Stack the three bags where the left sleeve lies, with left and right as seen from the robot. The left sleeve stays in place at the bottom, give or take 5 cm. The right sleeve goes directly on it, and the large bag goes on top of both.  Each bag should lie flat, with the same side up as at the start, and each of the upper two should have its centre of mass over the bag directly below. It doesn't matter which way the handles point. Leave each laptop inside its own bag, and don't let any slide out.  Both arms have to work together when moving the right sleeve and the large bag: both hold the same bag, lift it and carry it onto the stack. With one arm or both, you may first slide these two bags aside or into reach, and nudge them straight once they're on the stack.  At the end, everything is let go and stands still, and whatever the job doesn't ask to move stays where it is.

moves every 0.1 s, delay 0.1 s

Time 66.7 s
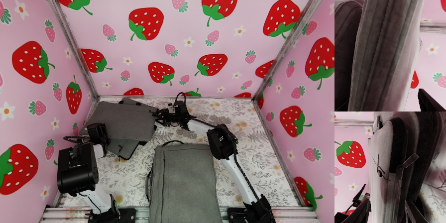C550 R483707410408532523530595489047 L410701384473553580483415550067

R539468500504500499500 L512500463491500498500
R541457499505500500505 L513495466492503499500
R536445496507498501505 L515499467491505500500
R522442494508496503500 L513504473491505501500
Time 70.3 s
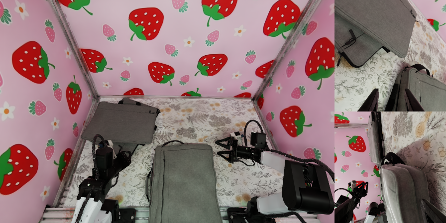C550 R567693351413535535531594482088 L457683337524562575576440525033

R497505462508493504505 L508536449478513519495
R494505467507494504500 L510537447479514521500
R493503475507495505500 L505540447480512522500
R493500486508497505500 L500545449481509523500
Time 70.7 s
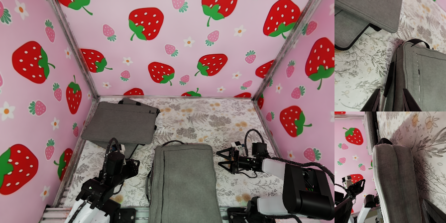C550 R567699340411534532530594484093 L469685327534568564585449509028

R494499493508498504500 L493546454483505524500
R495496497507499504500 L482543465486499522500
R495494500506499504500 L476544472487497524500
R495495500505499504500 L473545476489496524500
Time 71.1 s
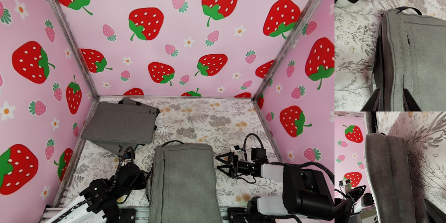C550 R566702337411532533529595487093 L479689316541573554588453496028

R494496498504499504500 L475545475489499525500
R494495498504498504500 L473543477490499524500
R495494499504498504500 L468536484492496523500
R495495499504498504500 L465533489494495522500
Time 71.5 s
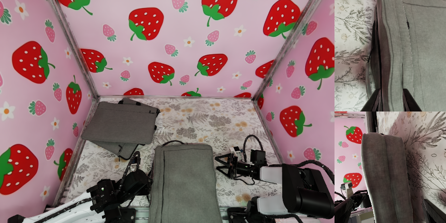C550 R565703337411531535528595488093 L483693311541577548590457493028

R494498497503498504500 L463530492495494522500
R493499496503498504500 L462530493495495522500
R493498497503499504500 L462530493495496522500
R493497498504499503500 L462529493495496521500
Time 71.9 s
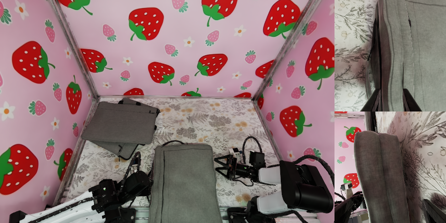C550 R565706336411530535527595487093 L483694310539578549590457495028

R494498499505499503500 L465526491495497520500
R495496501505499502500 L469521491495498517500
R497494502505499502500 L475516492496499514500
R498492502505499501500 L481512492496500510500
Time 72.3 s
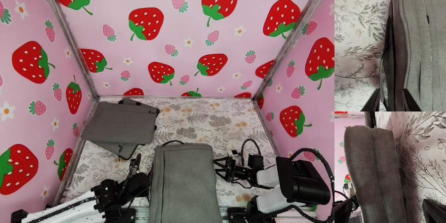C550 R563707335411528536525596487093 L478698310530582549594467498028

R498493501504499501500 L485509493496500508500
R498494500503498501500 L489507494497500506500
R498494500502498501500 L493504496498500504500
R498495499 L497502498
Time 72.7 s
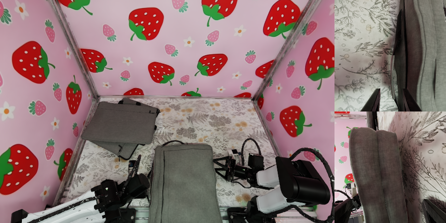C550 R563707336411528536525596488093 L474701309524585547596473499028

R498495500
R498495500
R499496500
R499497500
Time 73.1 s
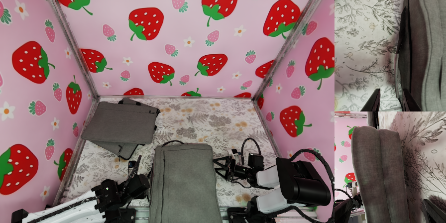C550 R563706335411527536525596490093 L474701308522586546597475499028

hold
hold
hold
hold
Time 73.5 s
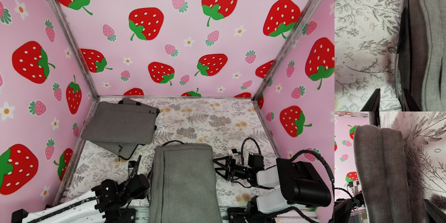C550 R563705335410526535524596490093 L474701308522586546597475499028

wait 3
R496500502 L504508500
R492500503 L506516500500501499500
R487501506 L507524501
R486504507 L507525503
R484506509498503499500 L510522507
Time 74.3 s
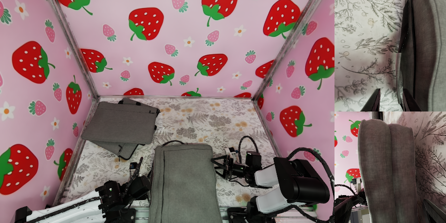C550 R559705336408525532524597493093 L474707308521587545597476499028

R483504513499503499500 L511520510501501497500
R482503515500503499500 L512519511501502497500
R482502518501503499500 L512518511501503497500
R489499518502504499500 L513516509501504497500
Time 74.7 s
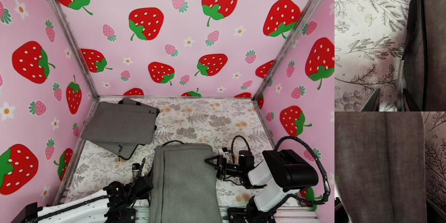C550 R552707336407526527525597491093 L476714311520586546597477501028

R497498515502506499500 L513515508500504497500
R503499511501506499500 L510509504500504497500
R503501508500505499500 L508504502500503497500
R503502506499505499460 L505502498500503498472
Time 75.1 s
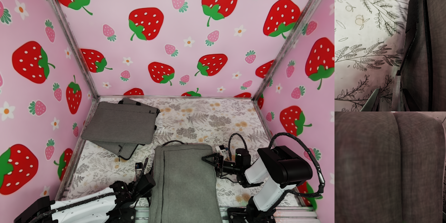C550 R549706338407526527525597493093 L478718314521586547597476501028

R503502506499505499460 L505502498499503498472
R502500505500503500460 L501503498499503500490
R503503503496504500460 L500503498499502500494
R503504503495504500460 L500503498499502500494
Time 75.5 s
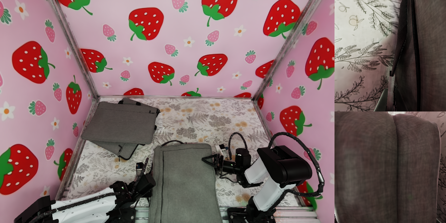C550 R549705339407525528525597498067 L479718314523585547597474499006

R502504502495504500460 L500502498499502500494
R502502502496503502490 L500497498
R502500503497503505490 L500492498
R502496505499503507490 L500488498
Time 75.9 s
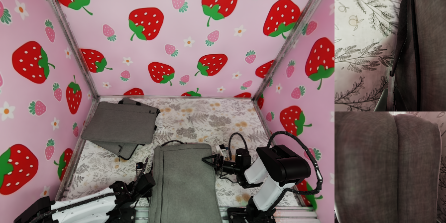C550 R549706339407524529524597498066 L479718314523585547597474499006

R502492505500502508490 L500484497
R502484506500502509490 L501478498
R503477507501502509490 L502473500500500500494
R503471509502503509490 L503468502
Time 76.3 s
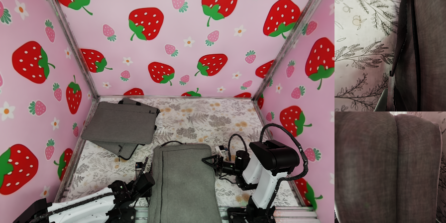C550 R548706338406519528519598498065 L478716313522587544597475499006

R504468511503504508460 L503464505504500500494
R505463513504504508460 L504459509506500499494
R506460514506505508460 L504457511508500499494
R506458515506505507460 L505452512509500498494
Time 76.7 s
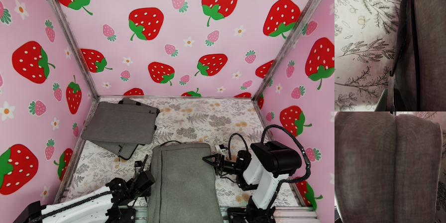C550 R548700338405513527512599495060 L477711312521588542597477501006

R507457516507505506460 L505449513509500498494
R507454516507505506460 L506446514509500498494
R507453517506505506460 L506445514509500497494
R506453517505504506490 L506445513508499496494
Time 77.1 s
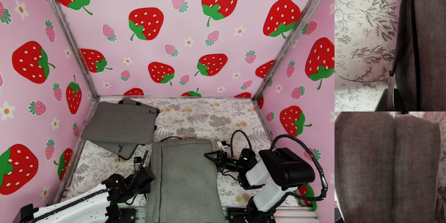C550 R548691339404508528508600497059 L477702313520588544598478500006

R505451518505504505490 L506446513507499496494
R504460518505504505490 L506456512507500496494
R504469517504504504490 L507466511507500496494
R504478515504503503490 L507475509507500495494
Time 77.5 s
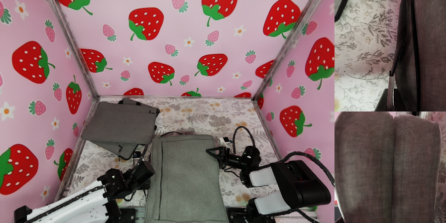C550 R548683340404505528505600498058 L477693315519587545598479499006

R504479515504503503490 L507477508506500495494
R504479515504503503490 L507477508507500495494
R504479514504503503490 L507477508507500495494
R504480513504504502490 L507479508506500495494
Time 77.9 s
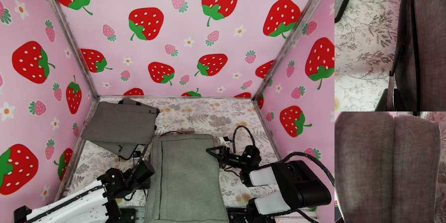C550 R548682341404505528505600499058 L477691315519587545598479500006

R504485510503504502490 L505484507505500496494
R503491508501504501490 L505490505504500497494
R502498506500504501490 L504495502502500498494
R502500505499503500490 L503497502
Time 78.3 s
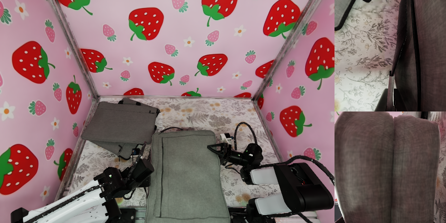C550 R549678342404502528503600503058 L478687316521585549597477499006

R502500505499503500490 L503498502
R501501505499503500490 L503498501
R501501505499503500490 L503498501
R501501504499503500490 L503499501
R501501504499503500490 L503499501
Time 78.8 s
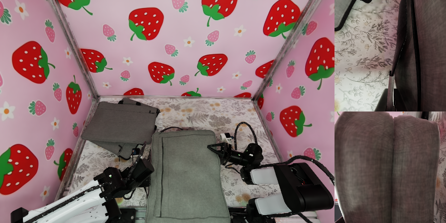C550 R549677342404502528503600503058 L478687316521585549597477499006

R501502504 L502499501
R501502504 L502499501
R501502503 L502499501
R501502503 L502499501
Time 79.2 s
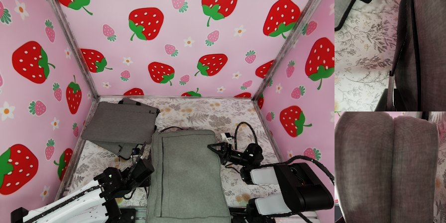C550 R549677343404501529502600503058 L478687317521585549597476500006

R501502502
R501503501
R500503501
R500503500
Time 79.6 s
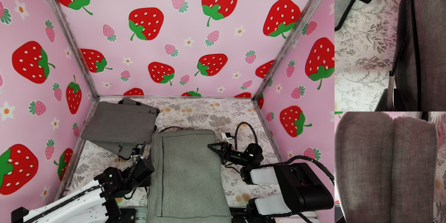C550 R549677343405501531502600503058 L479687317521584549597475500006

R500502500
R500502500
R500502500
R500502500
R500502500
R500502500
R497498514 L497497514
R494494528 L494494528
R491491539 L491492539
R489490541 L490492543
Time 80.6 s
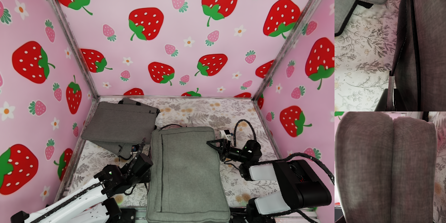C550 R548676349405502531503600502058 L478686322521584550597475501006

R491493531 L492495532500504500494
R489493529 L491497530499504499494
R487492530 L488497531498503498494
R486491532 L488496532498504498494
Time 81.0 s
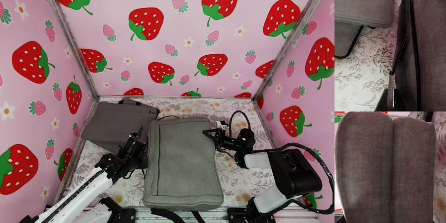C550 R544674361405503532503600501058 L474684335520584551597476500006

R485488533502500501490 L487495534499504498494
R484487532 L486494534499504497494
R484487530 L486495532499504497494
R480486529503500501490 L483495531499504496494
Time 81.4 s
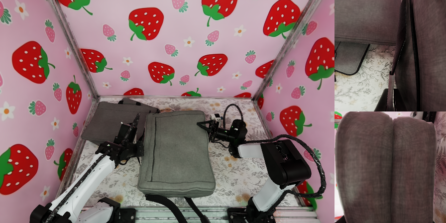C550 R539673372406504533504600499058 L468683347519585549598478500006

R477485528503500501490 L480494530500505495494
R477485525504500501490 L479494528500505495494
R475484524504500502490 L477494528501505495494
R475484523505500502490 L476494528501505494494
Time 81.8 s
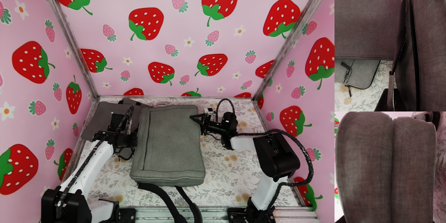C550 R530673382406506535505600497058 L459683357518586548598480499006

R475484522505500502490 L476493526501505493494
R473482522506500502490 L475492527502505493494
R473481522506500503490 L475491527502505493494
R474481521506500503490 L476490525502504492494
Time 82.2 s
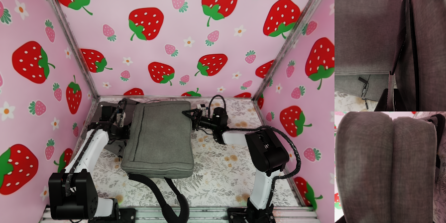C550 R521673390407507537506600496058 L449683366519587546598481496006

R473481521506500503490 L476490526502504492494
R473480521507500503490 L475490525502504491494
R474479521507500503490 L476490524502504490494
R473480520507500503490 L476490524502504489494
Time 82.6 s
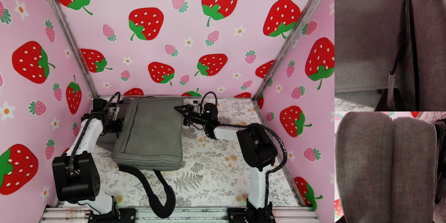C550 R511673397409508540506600495058 L439684376518587545598483494006

R472480520508499503490 L475491523502504489494
R474480518508499503490 L478490521502504489494
R473480518509499503490 L477492520503504488494
R472480517509499503490 L475492519503503488494
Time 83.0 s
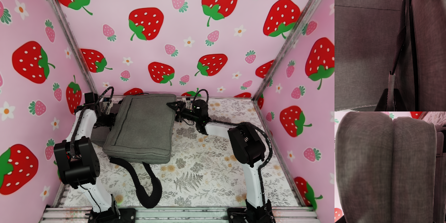C550 R501674404410509542507600493058 L428685385518588544598484491006

R474480515509498503490 L478492517503503487494
R473480515509499504490 L477492518503503487494
R472480516510499504490 L476492518503503486494
R475479514510498504490 L479490516503503486494
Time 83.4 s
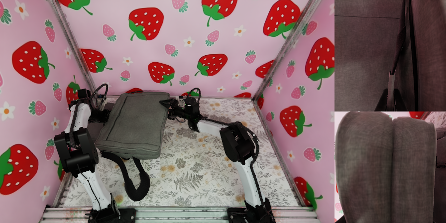C550 R491676410411510545508599492058 L418687393519589542598485488006

R474481514511498504490 L478492515504502486494
R473483514510497504490 L478494514503502485494
R480480511511497504490 L485491509503501485494
R483487509511496503490 L489496506503501484494
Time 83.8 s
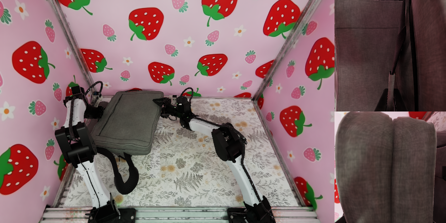C550 R482679416413511547507599491058 L408690401519589542598486485006

R486493507511495503490 L493500502503500484494
R488498507512495503490 L494501502504499484494
R490503506512495503490 L496504502504500484494
R494504503512495502490 L500504500505500484494
